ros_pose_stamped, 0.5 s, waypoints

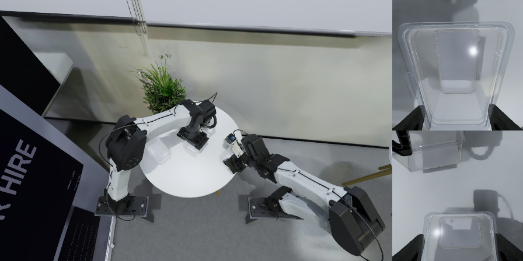R 204 -143 56, 44 45 -78, 70 -72 -2, 84. L 259 24 65, -1 1 -100, -58 -81 0, 75. Camera -132 -14 886, 48 3 -87, 2 -100 -2
right_pose: {position: {x: 0.2038, y: -0.1428, z: 0.0556}, orientation: {x: -0.874, y: -0.353, z: -0.307, w: 0.134}}
right_gripper: {position: 0.0836}
left_pose: {position: {x: 0.2587, y: 0.0245, z: 0.0648}, orientation: {x: -0.952, y: 0.305, z: 0.007, w: 0.005}}
left_gripper: {position: 0.0750}

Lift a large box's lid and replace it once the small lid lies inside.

right_pose: {position: {x: 0.2135, y: -0.1226, z: 0.1156}, orientation: {x: -0.874, y: -0.354, z: -0.308, w: 0.127}}
right_gripper: {position: 0.0784}
left_pose: {position: {x: 0.2484, y: 0.0443, z: 0.1248}, orientation: {x: -0.953, y: 0.303, z: 0.000, w: 0.002}}
left_gripper: {position: 0.0641}
